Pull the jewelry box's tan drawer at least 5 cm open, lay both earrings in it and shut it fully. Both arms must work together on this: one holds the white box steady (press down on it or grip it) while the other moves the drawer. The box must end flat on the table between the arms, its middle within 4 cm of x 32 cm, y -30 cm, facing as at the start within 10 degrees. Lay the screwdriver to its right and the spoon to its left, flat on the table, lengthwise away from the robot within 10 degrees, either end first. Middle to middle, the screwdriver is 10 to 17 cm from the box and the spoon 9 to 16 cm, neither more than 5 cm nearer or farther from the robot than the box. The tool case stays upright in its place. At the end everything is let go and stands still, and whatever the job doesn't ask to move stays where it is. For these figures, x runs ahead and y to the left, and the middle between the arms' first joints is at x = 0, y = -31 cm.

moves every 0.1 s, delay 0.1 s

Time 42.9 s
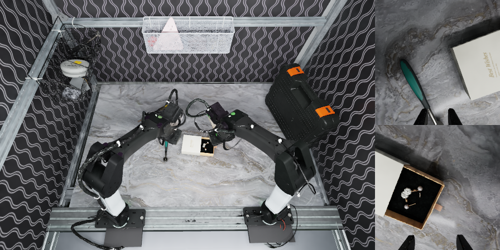C559 R538714356491597524592499540042 L491715360514596525587500451023

R494490513527459520500 L536520498495513504500
R491487512528456523500 L525515498496510504500
R489488510526455525500 L511510496497506503500
R486489508525455526500 L502508496497504503500
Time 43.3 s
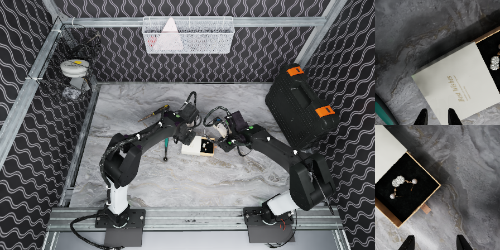C559 R543719356467589532573503568042 L502718361516596522581500442023

R485495507523456527500 L498507495497503503500
R485499503521457527500 L498507496497502503500
R485508500518458527500 L498507496498502502500
R487515497516459528500 L498507496498502502500
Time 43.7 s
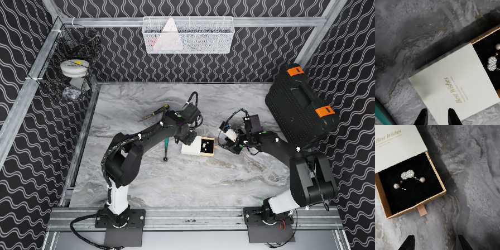C559 R545724358439575526545506589042 L502719361515596521581500441023

R487512495514465525500 L498507496498501502500
R487505495512471523500 L498506496498501502500
R485489500512479518500 L498505497
R487481504511486514500 L499502498
